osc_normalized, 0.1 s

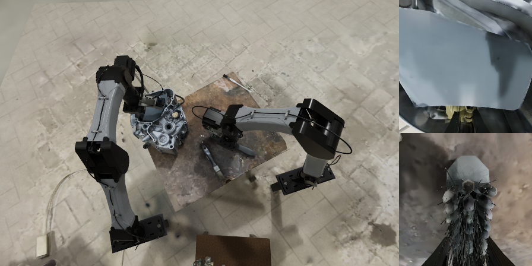R 226 -106 18, -1 -1 -100, 68 -73 0, 42. L 446 194 114, 5 -1 -100, -92 38 -5, 15. Camera 1 31 865, 34 -4 -94, -30 -95 -7

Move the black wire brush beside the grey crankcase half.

[-0.001, 0.003, 0.000, 0.001, -0.006, 0.002, 0.29, 0.003, -0.002, 0.004, -0.007, -0.002, 0.000, 0.89]
